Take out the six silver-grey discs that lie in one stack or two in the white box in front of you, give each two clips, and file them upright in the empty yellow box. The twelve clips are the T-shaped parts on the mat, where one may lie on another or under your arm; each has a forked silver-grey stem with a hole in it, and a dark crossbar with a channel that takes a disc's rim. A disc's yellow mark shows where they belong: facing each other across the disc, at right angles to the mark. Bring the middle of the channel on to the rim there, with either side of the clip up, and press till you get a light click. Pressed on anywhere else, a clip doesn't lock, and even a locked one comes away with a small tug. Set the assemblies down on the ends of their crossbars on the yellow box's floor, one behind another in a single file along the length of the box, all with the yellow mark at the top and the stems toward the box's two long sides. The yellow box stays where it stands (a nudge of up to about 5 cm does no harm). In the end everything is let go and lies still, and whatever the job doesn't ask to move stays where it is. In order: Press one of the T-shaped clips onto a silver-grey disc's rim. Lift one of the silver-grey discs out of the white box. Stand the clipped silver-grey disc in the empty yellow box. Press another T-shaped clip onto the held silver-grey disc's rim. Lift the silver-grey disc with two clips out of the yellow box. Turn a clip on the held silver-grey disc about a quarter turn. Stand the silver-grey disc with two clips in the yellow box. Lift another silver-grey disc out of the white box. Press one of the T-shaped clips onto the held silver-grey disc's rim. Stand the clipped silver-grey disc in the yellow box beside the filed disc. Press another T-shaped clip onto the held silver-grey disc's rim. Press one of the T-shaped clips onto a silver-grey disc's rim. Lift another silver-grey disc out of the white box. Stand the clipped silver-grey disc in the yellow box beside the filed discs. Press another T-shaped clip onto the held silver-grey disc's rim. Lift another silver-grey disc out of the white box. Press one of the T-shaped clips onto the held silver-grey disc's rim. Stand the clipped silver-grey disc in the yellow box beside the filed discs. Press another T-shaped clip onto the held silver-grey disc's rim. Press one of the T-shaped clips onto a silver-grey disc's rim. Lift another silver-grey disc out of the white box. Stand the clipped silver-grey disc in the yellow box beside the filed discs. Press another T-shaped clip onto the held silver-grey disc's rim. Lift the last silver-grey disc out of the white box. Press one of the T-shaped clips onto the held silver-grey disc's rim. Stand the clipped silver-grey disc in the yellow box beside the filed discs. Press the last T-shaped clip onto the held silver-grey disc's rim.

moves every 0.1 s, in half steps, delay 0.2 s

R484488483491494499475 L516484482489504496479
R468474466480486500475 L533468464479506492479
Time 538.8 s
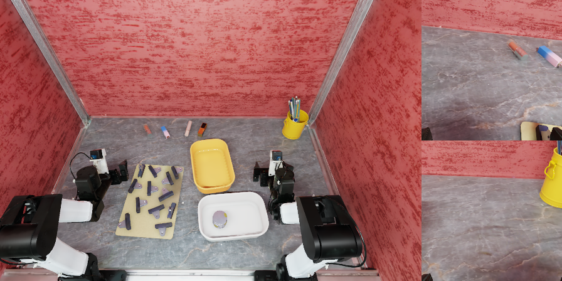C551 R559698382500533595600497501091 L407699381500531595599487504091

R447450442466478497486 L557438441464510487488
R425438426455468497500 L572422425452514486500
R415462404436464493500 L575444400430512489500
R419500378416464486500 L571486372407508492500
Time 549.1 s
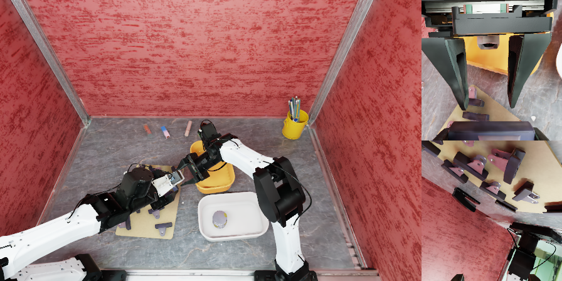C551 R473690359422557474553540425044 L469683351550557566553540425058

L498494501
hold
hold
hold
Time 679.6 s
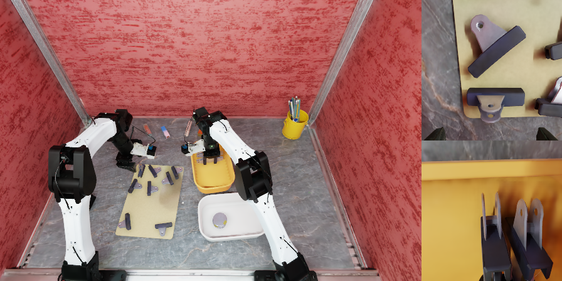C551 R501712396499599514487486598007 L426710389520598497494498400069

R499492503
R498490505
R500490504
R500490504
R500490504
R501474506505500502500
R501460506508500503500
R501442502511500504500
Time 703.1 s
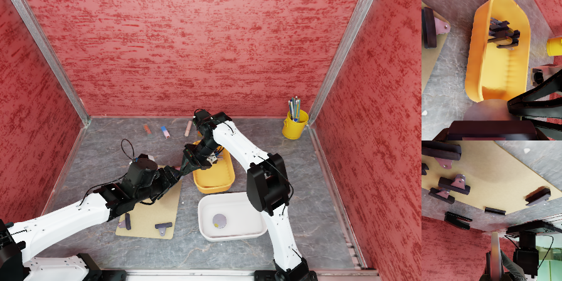C551 R477685361438572467554508416006 L472686354547561564562426525058

L502500499500502500511
hold
hold
hold
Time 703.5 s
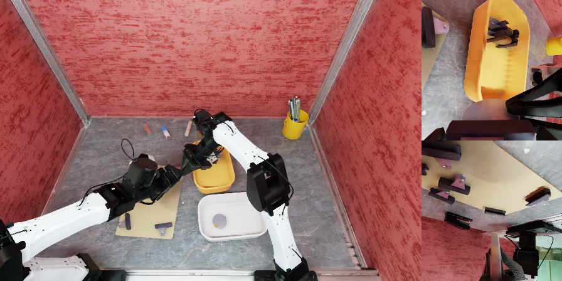C551 R477685361438572467554508416006 L472686354547561564562426525069

L487488484
L476472469
L456460454502504510500
L441460445502508521500
R502504506508492503494 L426498454502524556509
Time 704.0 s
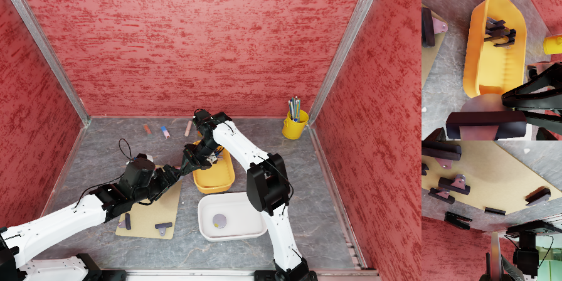C551 R477685361438572467554508416006 L471682352549559564562425523069

R507510512517484508494 L416536466502538586509
R512516519528474514494 L411564486505554609506
R515522524536468517494 L410576497507566619500
R515524526546460522494 L414576507506580619500
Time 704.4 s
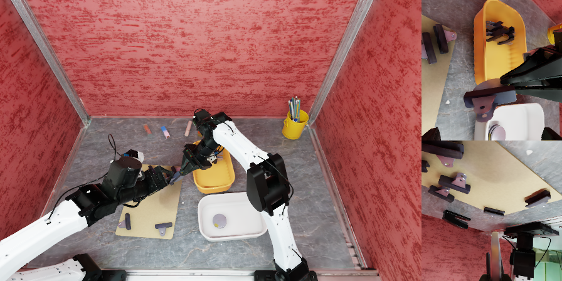C551 R477685362438572467558513420006 L462676347544564563578438509078

R514520529554456525494 L420570512503588618500
R510512524557452526494 L425570519497594610500
R506500519559452527494 L428572520490598604500
R503490516561452526494 L429574522481600597500
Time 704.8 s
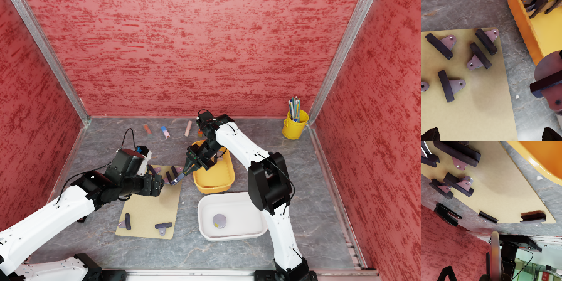C551 R479689364438572469569532435006 L451684351525581553596487475078

R504488514559454525494 L431574523474602592500
R504488514558456523494 L434572524468606583500
R506490513557458521494 L433572520461608577500
R507494512556458519494 L430568515456610569500
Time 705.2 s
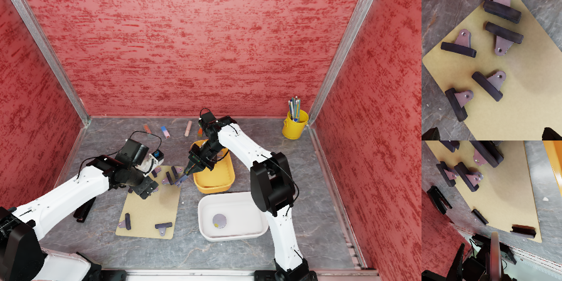C551 R480688364436572473576553463006 L442693358508592539571522433078

R508496514556458519494 L431566512449612563500
R508498518551462517494 L433560507447604553500
R510502518546466515494 L438556503445594545500
R509502516536476513494 L449544492455572532500
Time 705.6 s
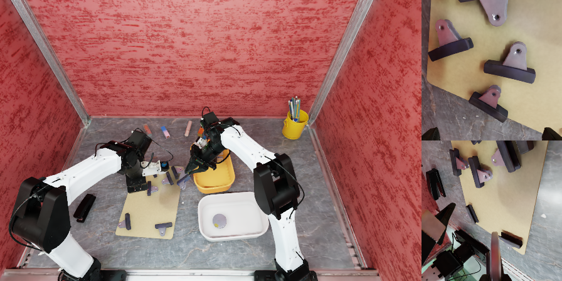C551 R480688364435572476575565493006 L434702366494597522521523405078

R507500512528482510494 L461534484462552523500
R503496512518490507494 L472524475471530514500
R501494513513494505494 L480518474478516509500
R500494511511496504494 L484516472482506508500
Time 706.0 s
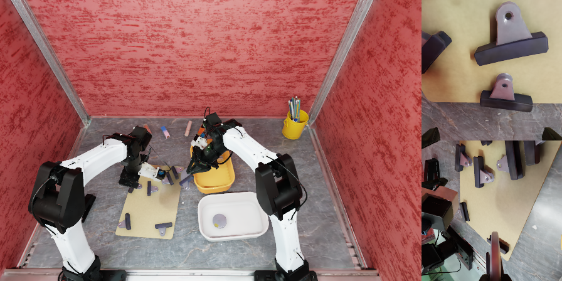C551 R482689365434572479572569511006 L429707371485598512484509402078

R500494511509498505494 L484516472483502507500
R501494508506500504494 L484516472483500507500
R501496506 L485516474483498507500
L486516478487498506500
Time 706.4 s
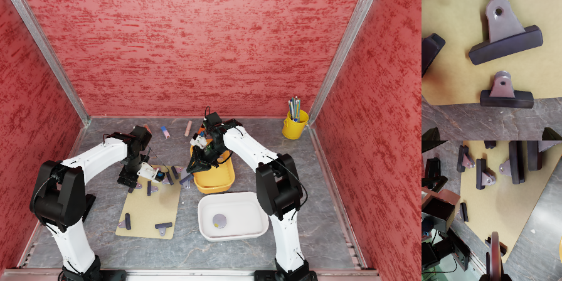C551 R482688366434572480571569515006 L429707371485598510478507403078

L490510482491498504500
R498502496 L495504489
R500502496 L497502493
R500502496 L498502496
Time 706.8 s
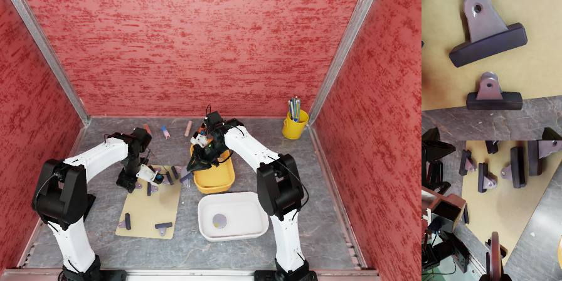C551 R482688367433572482570570516006 L428708368483598505479501402078

hold
hold
hold
hold
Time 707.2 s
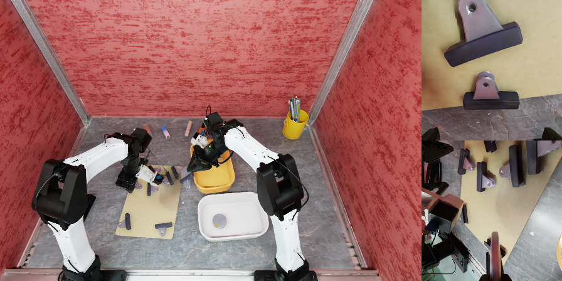C551 R482688366433572481570569516006 L427709368482598504479500402078

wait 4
L495520498
L488538498
L487552501500498500500
L489554511
L495546519
L501536523507500497500
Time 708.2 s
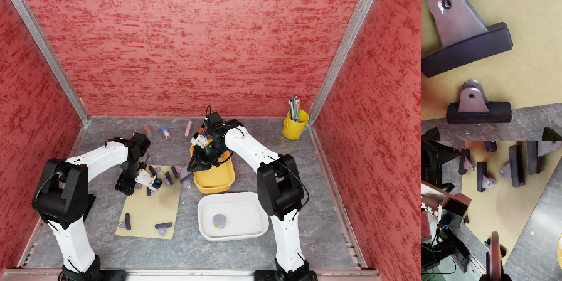C551 R482688366433572481570569516006 L425714366481598501480497402078

L502524521507502497500
L501524513
L502514510
L505504511
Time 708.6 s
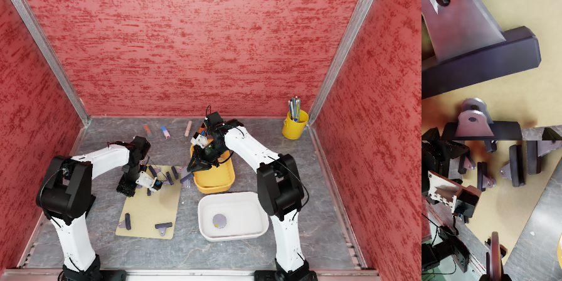C551 R482688366433572481570569516006 L424720368481598502481499402078

L504502509
L503502507
L502502506
L502502506
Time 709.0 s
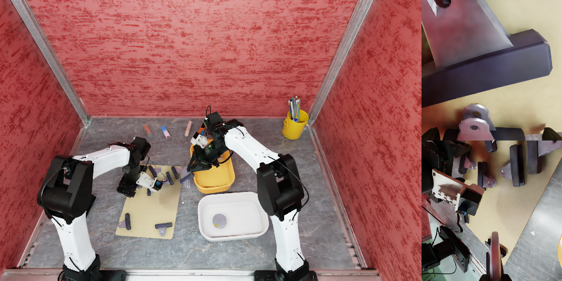C551 R482688366433572481570570516006 L424721368481598503481500402078

L503500503
hold
hold
hold
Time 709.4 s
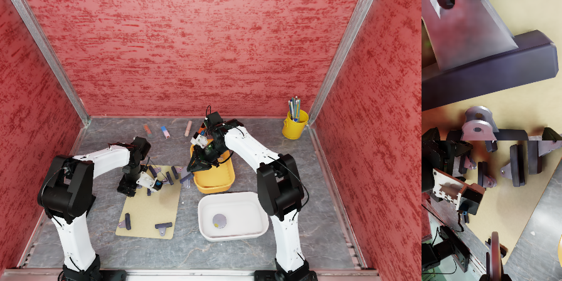C551 R482688366433572481570570516006 L424721369481598504480500402078

L503498501500500500460
L503500501500500500460
L503500501500500500460
L503500501500500500460
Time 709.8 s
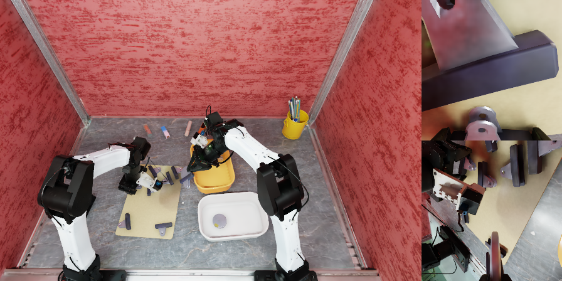C551 R482688366433572481570570516006 L424721369482598504480500402059

L503500501500500500460
L503498501500500500460
hold
hold
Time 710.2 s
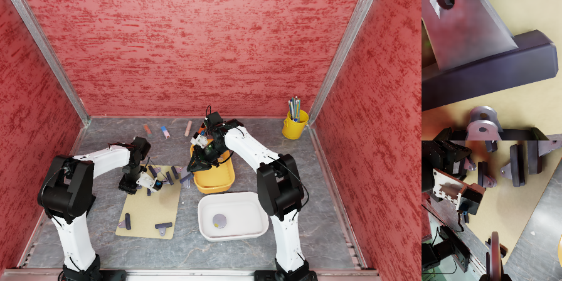C551 R482688366433572481570570516006 L424721369481598504480500402058

R497500499 L503476507503496497490
R496500495500498500494 L506454513507494495490
R492500492501496502494 L520432511510474487490
R490500491 L530416504512454477490
R489500489500494504494 L548418499512422462490
R484496487502492504494 L563422499514400451490
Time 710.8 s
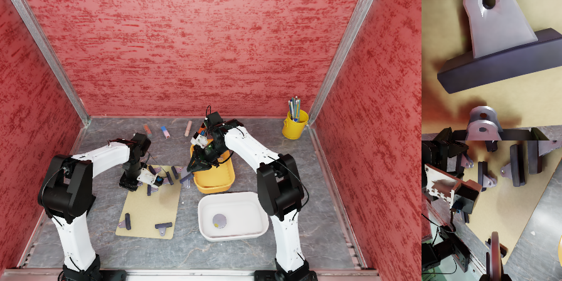C551 R482688366433572481570570516006 L426717371484599504485502401058

R481494486502492506494 L581430500506378439490
R478496485502490506494 L590436503499366431490
R480496485502490506494 L597432508490364426490
R481498486504490505494 L601426513485368424490
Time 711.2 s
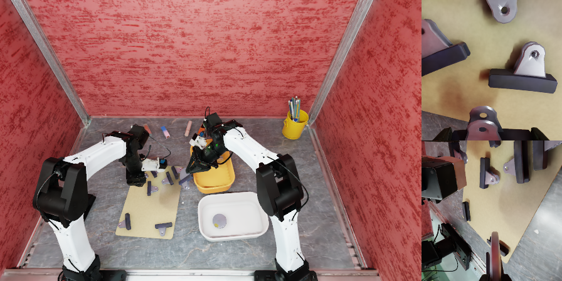C551 R481688364432571479569571516006 L434710371503600506532504405058

R481498486504492505494 L602420519479374426490
R481500486504492505494 L600416525475378426490
R481498486502490506494 L596416531467384429490
R481496486504490505494 L592414532461388430490
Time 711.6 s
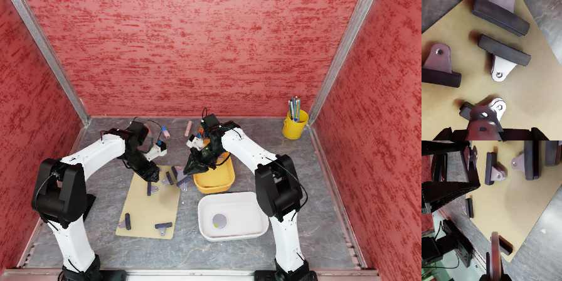C551 R479688363432570477567572518006 L446705370530595505580478444058

R482494488504492505494 L588416532458398433490
R482496488504492505494 L583422532456406438490
R485496491504492505494 L572434510465430450490
R489498494504494505494 L563442495475452463490
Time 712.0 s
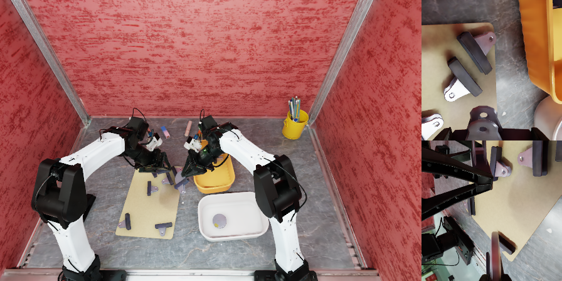C551 R477688361432569475566573519006 L457699372551585509586448500058

R491498495503494503494 L547454482489472474490
R491498495503496503494 L530462474497484484490
R492498497503496503494 L517464484504492489490
R492498497 L509466496509496492490
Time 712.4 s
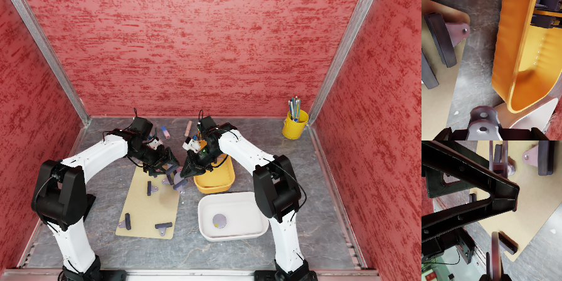C551 R476688360431568475565573520006 L466696371561579509574440529058

R494498496 L508468503509498492490
R497498497 L505470502510498493490
L505470502510500493490
L505470502510500493490
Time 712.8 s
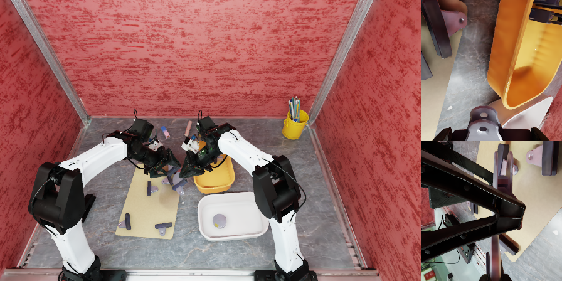C551 R475688359431568474564574522006 L467695369562578509572439532058

L505474502510500493490
L503482501507500497490
L502494499
hold
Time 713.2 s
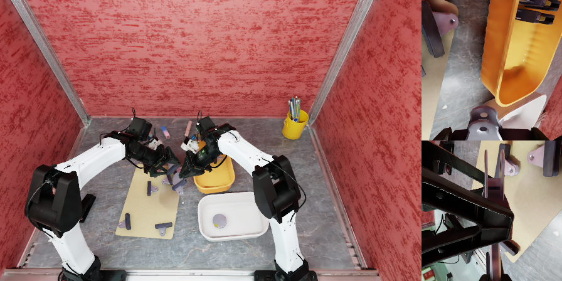C551 R475688359431568474564574523006 L468692369564576513571436530058

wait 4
R499500503 L501504497
R498500505500502500494 L501506493496502502490
R497500508 L503504492
R495500509500504500494 L502504490
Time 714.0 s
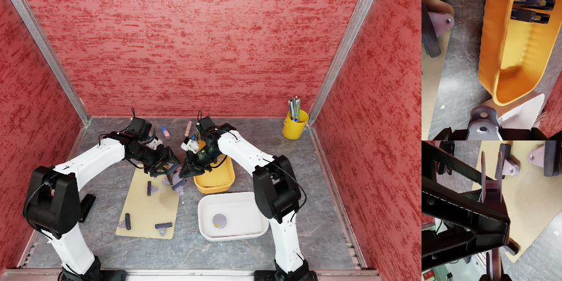C551 R475687359431568474564574523006 L468692369564576513570435529058

R495500509 L501504491
R495500509 L501504491496502502490
R497500508 L499502494
R498500510499506498494 L501500493496504502490
